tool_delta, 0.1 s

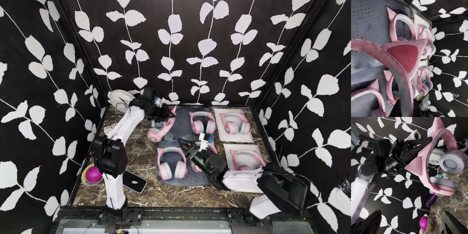R 38 658 383, -72 -12 68, 11 95 29, 79. L -7 659 546, 74 63 23, 64 -77 3, 15. Camera 897, 1 77 64, 100 -2 0

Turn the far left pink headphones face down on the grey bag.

R501491494506499500501 L498540463486501477485
